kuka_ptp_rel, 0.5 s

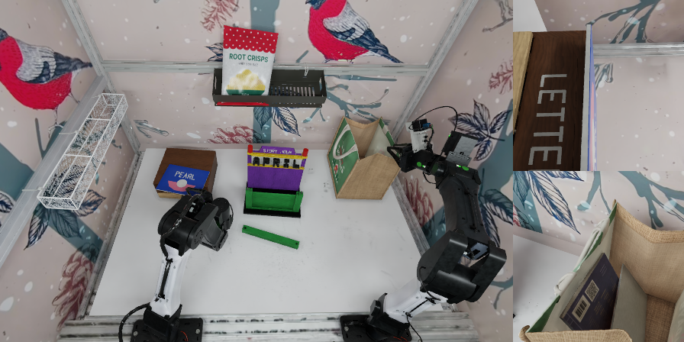R joints -26 93 87 -28 -45 -24, 456 -395 312, 83 38 -40, 40 -92 -3, 21. L joints -26 128 46 82 -72 -90, 430 284 101, 67 74 -1, 2 -1 100, 37. Camera -128 72 919, 63 -3 -78, -2 -100 2

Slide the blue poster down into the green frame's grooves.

R: PTP_REL {A1 -0.03, A2 0.12, A3 0.28, A4 -0.38, A5 -0.08, A6 0.15}
R: GRIP(21.8)
L: GRIP(36.0)
